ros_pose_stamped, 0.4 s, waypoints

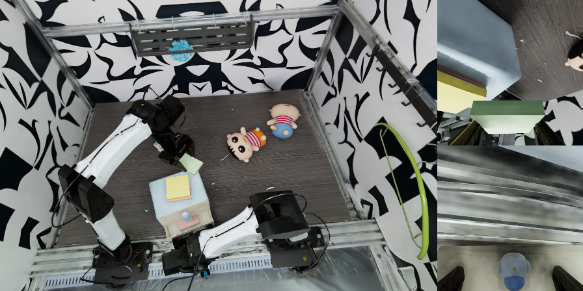R 39 52 39, 56 16 -81, -27 96 1, 87. L 228 46 223, -19 -40 -90, 80 -59 9, 49. Camera -170 -38 909, 55 -3 -83, -8 -100 -2
right_pose: {position: {x: 0.0390, y: 0.0524, z: 0.0390}, orientation: {x: -0.127, y: 0.944, z: 0.044, w: 0.303}}
right_gripper: {position: 0.0871}
left_pose: {position: {x: 0.2279, y: 0.0461, z: 0.2233}, orientation: {x: 0.873, y: 0.431, z: -0.180, w: 0.140}}
left_gripper: {position: 0.0490}

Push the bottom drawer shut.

right_pose: {position: {x: 0.0679, y: 0.0651, z: 0.0495}, orientation: {x: -0.136, y: 0.932, z: 0.054, w: 0.331}}
right_gripper: {position: 0.0875}
left_pose: {position: {x: 0.1843, y: 0.0719, z: 0.2357}, orientation: {x: 0.863, y: 0.454, z: -0.182, w: 0.127}}
left_gripper: {position: 0.0347}
